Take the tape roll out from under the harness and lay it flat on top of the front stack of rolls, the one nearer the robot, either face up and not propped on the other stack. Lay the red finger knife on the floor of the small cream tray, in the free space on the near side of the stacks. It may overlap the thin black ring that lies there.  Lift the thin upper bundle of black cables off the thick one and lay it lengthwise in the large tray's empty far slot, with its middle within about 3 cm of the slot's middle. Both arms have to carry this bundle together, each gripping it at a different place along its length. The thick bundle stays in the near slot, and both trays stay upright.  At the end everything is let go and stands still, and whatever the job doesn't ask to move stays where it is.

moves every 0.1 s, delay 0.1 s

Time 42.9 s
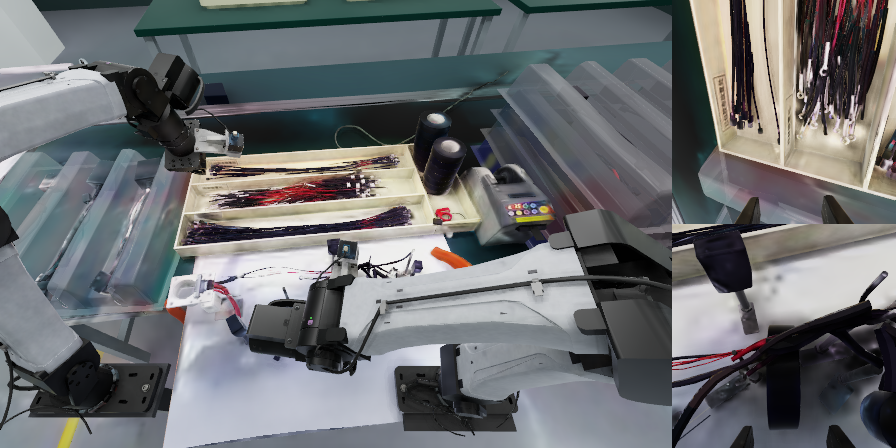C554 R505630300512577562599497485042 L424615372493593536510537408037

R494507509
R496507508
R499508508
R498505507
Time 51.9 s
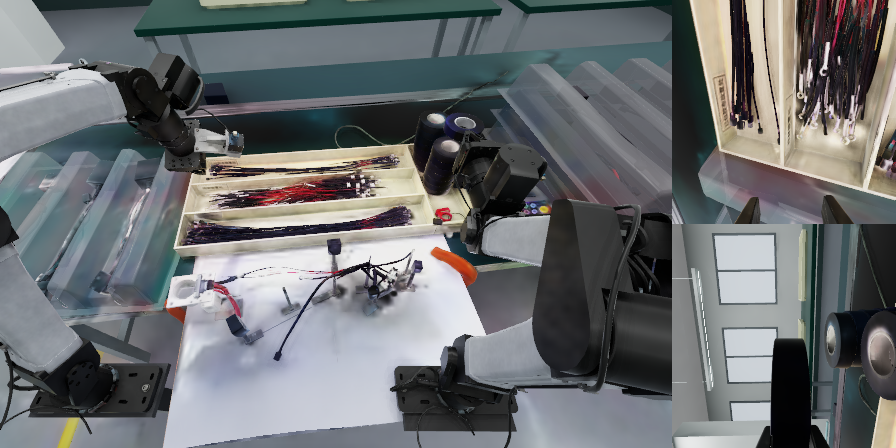C554 R566594371504501600500600499020 L424615372493593536510537408037

hold
hold
R501513504502500500490
R503525509504500500490
R503535512503500500490
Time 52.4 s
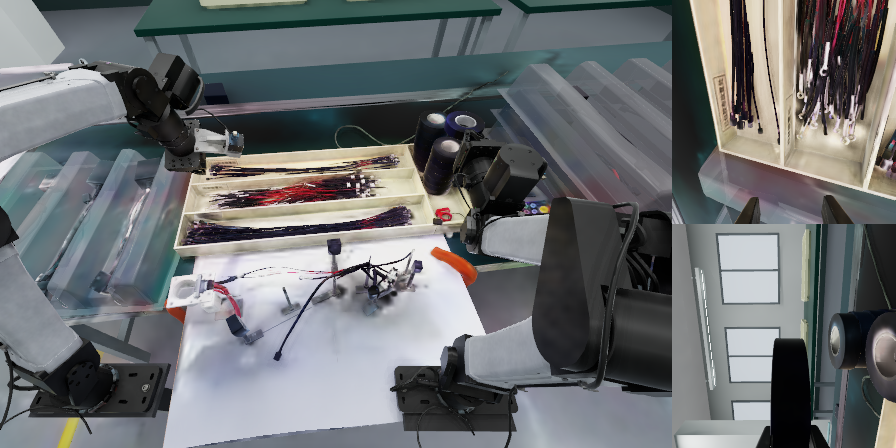C554 R566596373504498600500600502020 L424615372493593536510537408037

R503537509
R502520503
R501511501504500500490
R501512500
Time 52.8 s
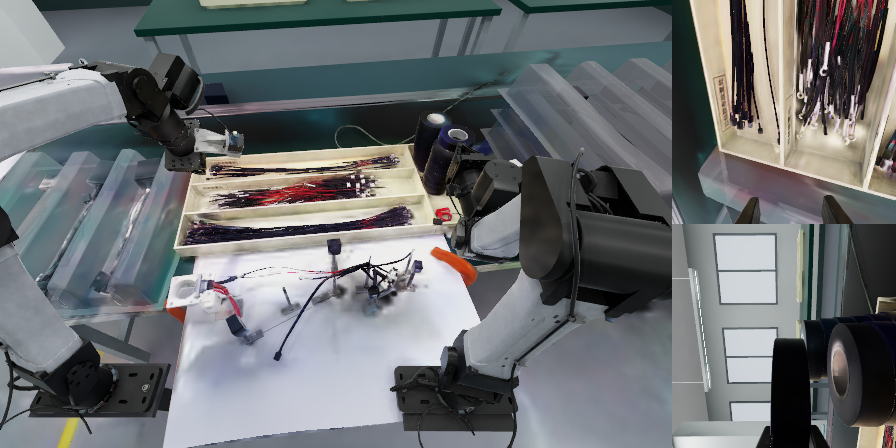C554 R567605376504498600500600502020 L424615372493593536510537408037

R501517500
R501520500497500501490
R501518499497500501490
R501517499496500501490
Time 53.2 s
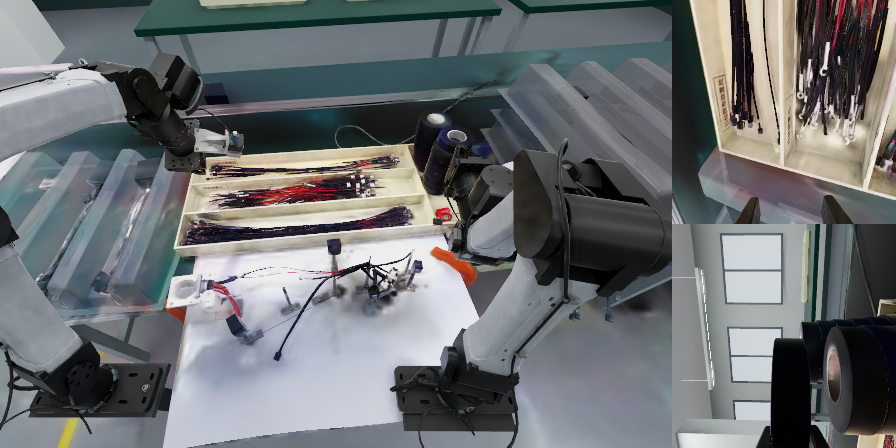C554 R567608377504497600501600503020 L424615372493593536510537408037

R501517499496500501490
R501518499496500501490
R501519499495500501490
R501518499495500501490
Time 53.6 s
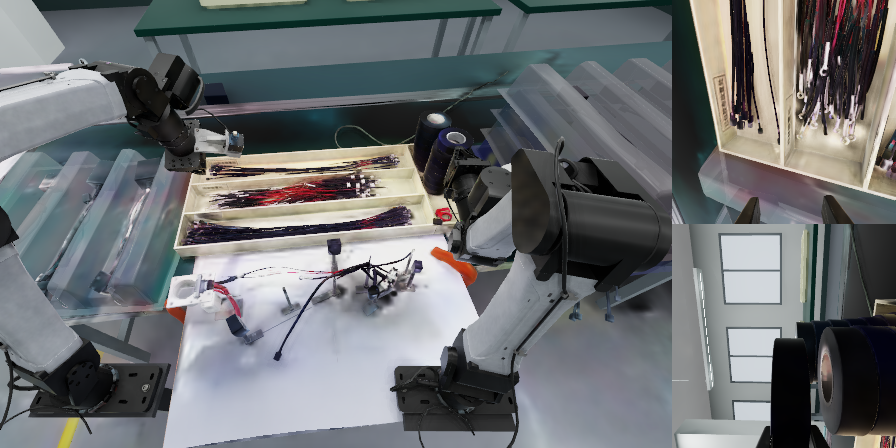C554 R567609377504498600500600502020 L424615372493593536510537408037

R501516498496500501490
R501516498496500501490
R501515498496500501490
R501514498496500501490
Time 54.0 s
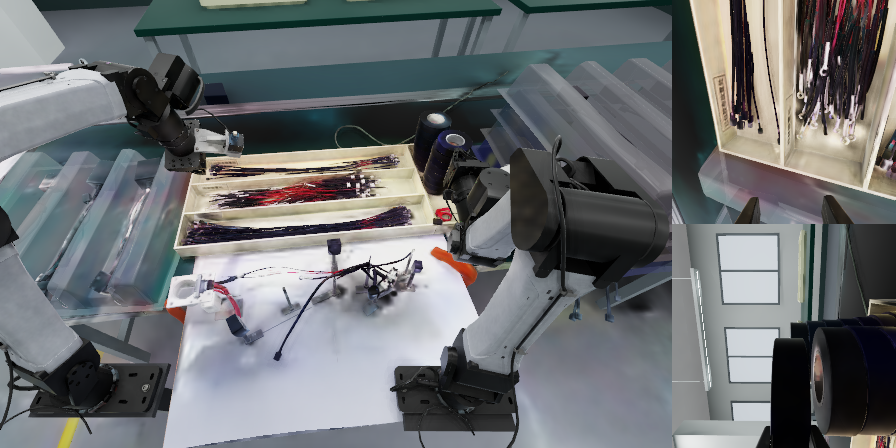C554 R567610377504499600500600501020 L424615372493593536510537408037

R501513498496500501490
R501513498496500501490
R500512498497500501490
R500510498497500500490
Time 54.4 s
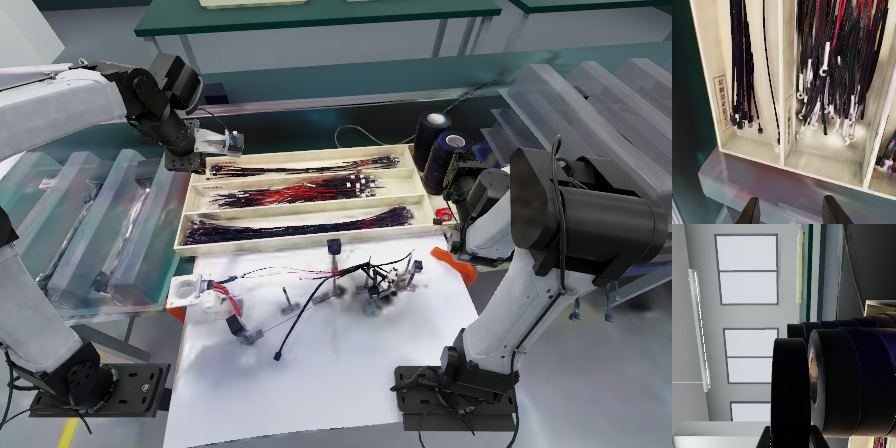C554 R568612377504500600500600500020 L424615372493593536510537408037

R499507498
R499503499
R499502499
R500502499
R500502499
R500502500
R500502500
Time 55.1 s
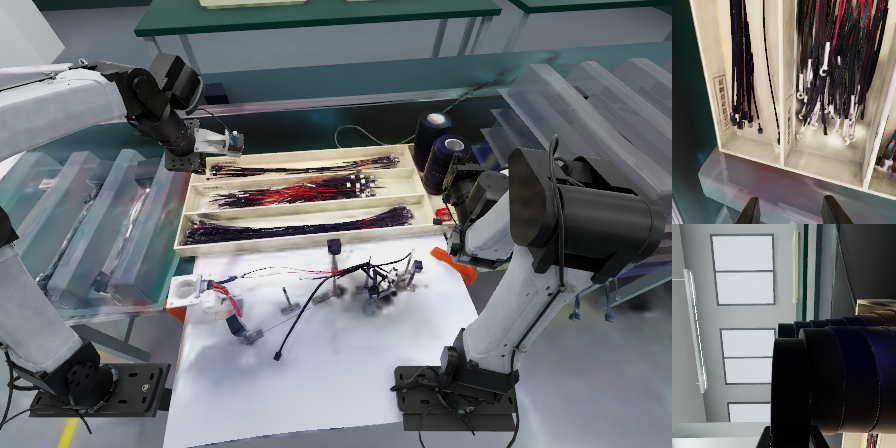C554 R567613377504501600500600499020 L424615372493593536510537408037

R500502500
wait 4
R500502500499500501540
R500502500499500501540
R500502500499500501528
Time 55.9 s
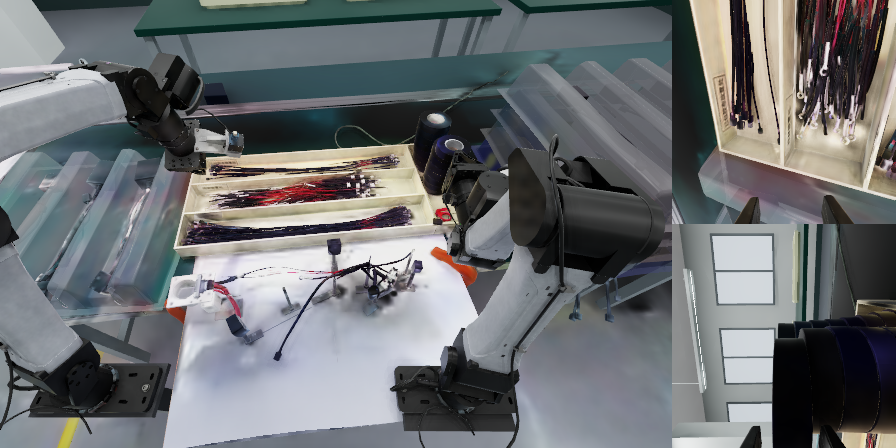C554 R567613377504501600500600499058 L424615372493593536510537408037

hold
hold
hold
hold
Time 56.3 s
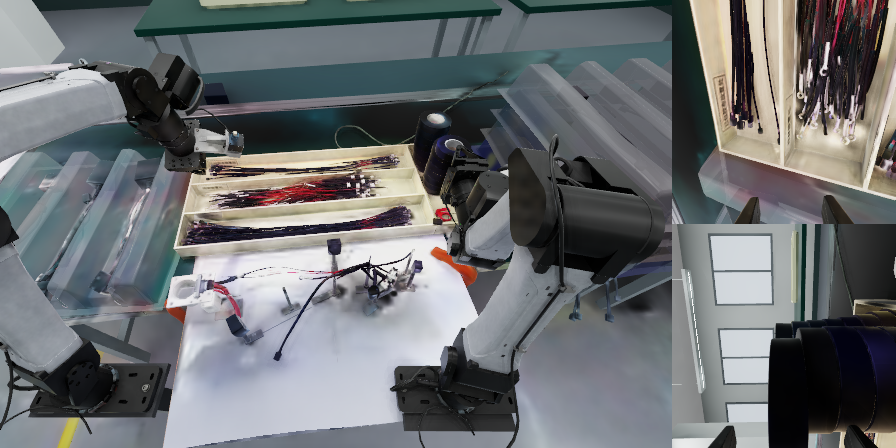C554 R567614377504502600500600498062 L424615372493593536510537408037

hold
R500499496
R499499492
R499498486
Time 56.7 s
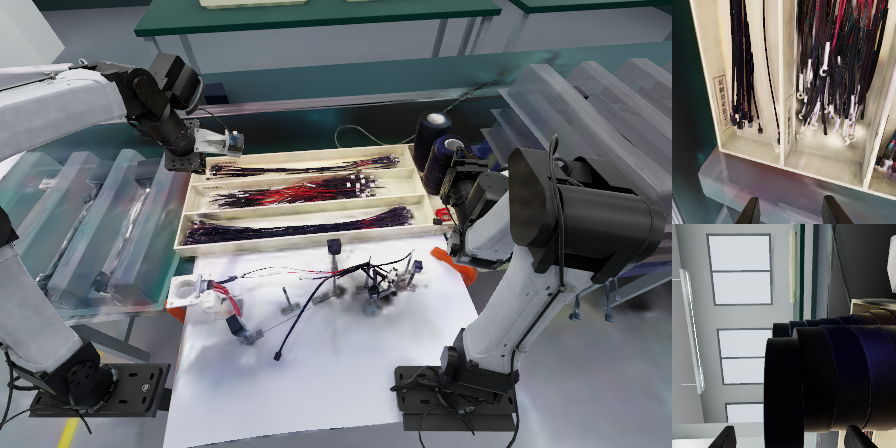C554 R567615376504504600499600496062 L424615372493593536510537408037

R499493482
R499488474504500499500
R499486468505500499500
R498480463506500499500
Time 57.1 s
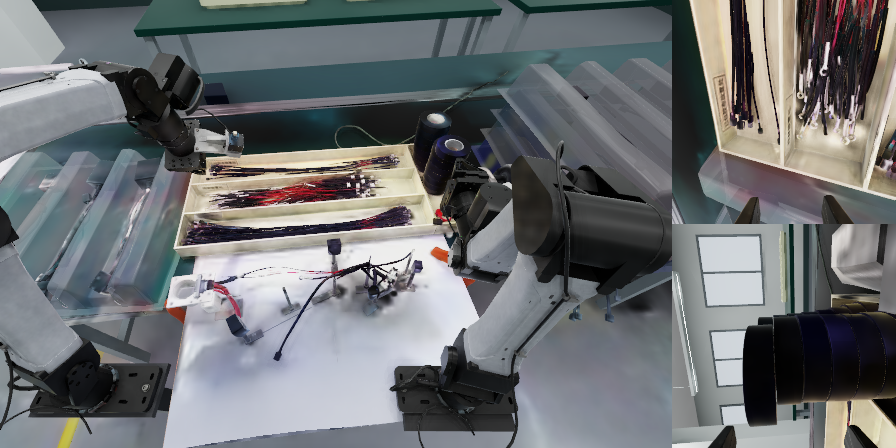C554 R567618367504507600498600493062 L424615372493593536510537408037

R498475463506499498500
R498472467507499498500
R498480480505499498500
R497477479
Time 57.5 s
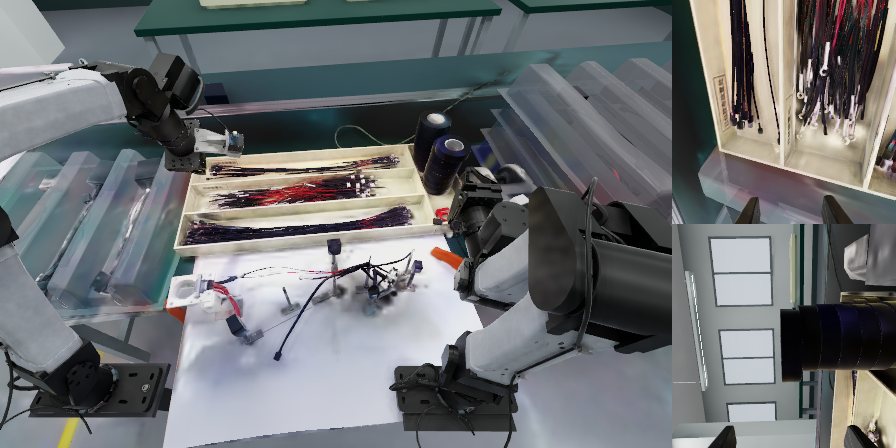C554 R567610356505501600500600499062 L424615372493593536510537408037

R497468474
R498472478
R498492489496499501500
R498522501489499504500
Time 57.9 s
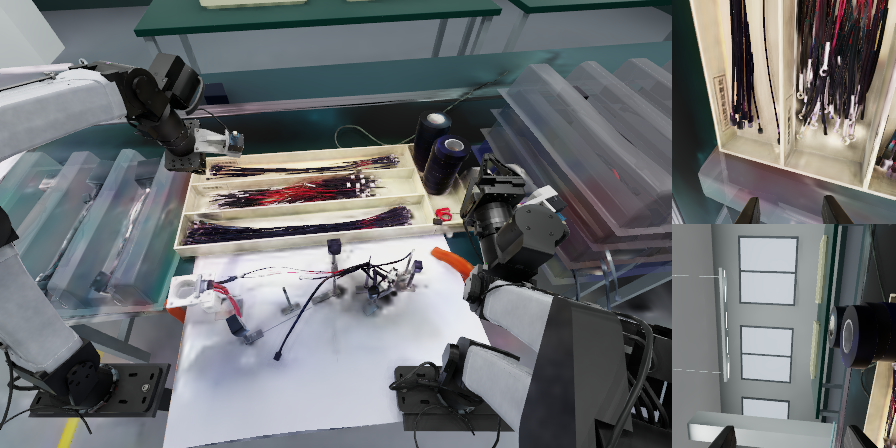C554 R566595349505491599503600509062 L424615372493593536510537408037

R500525503489499504500
R500508501496500501500
hold
R500497501
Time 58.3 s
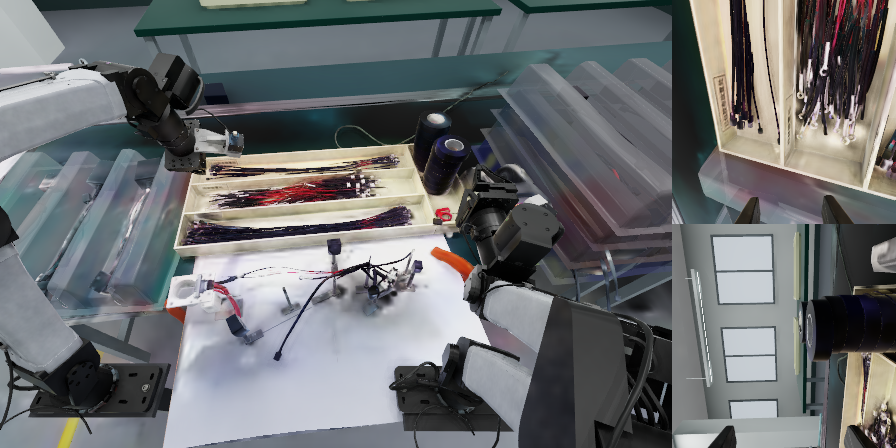C554 R566603349504503600499600497062 L424615372493593536510537408037

R500496501
R500496501
R501495501
R500495501
R500496501
R500496501
R501496500
R501496500
R501496500
R501497501
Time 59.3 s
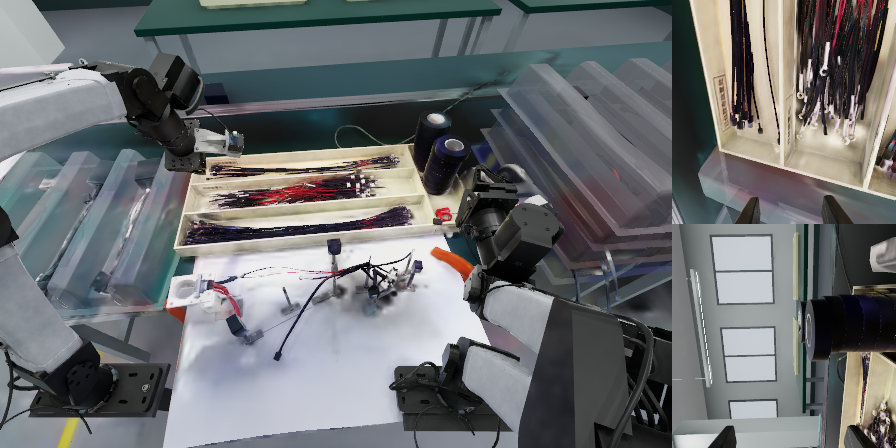C554 R566603349504502600499600498062 L424615372493593536510537408037

R501498501
hold
hold
hold
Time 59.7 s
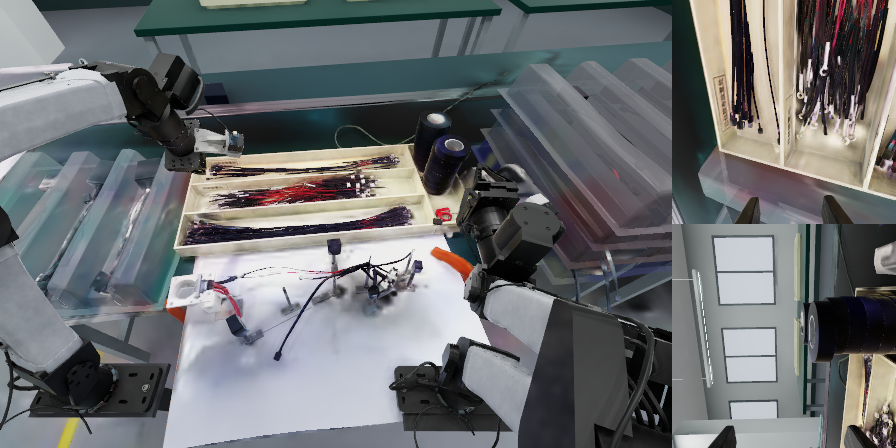C554 R567602349505502600500600498062 L424615372493593536510537408037

hold
hold
hold
hold
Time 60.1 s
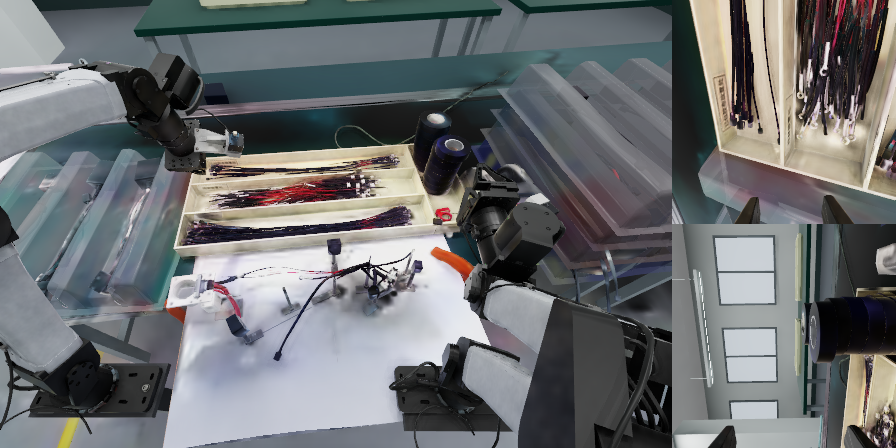C554 R567602349505502600500600498062 L424615372493593536510537408037

done
